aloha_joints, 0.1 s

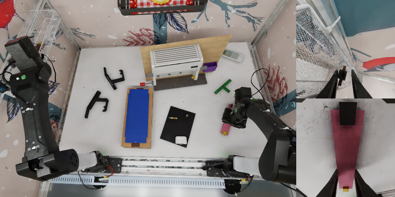R joints -7 86 44 -48 0 17, 222 -334 14, 0 0 -100, -41 -91 0, 35. L joints 19 85 96 -42 -41 -102, 341 536 384, 40 84 -38, 31 26 91, 31. Camera 0 5 853, 39 8 -92, 3 -100 -8
[0.330, 1.485, 1.683, -0.733, -0.716, -1.776, 0.33, -0.130, 1.498, 0.767, -0.836, 0.005, 0.293, 0.38]

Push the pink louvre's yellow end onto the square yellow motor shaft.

[0.279, 1.527, 1.891, -0.922, -0.755, -1.814, 0.34, -0.093, 1.416, 0.852, -0.963, 0.025, 0.273, 0.30]
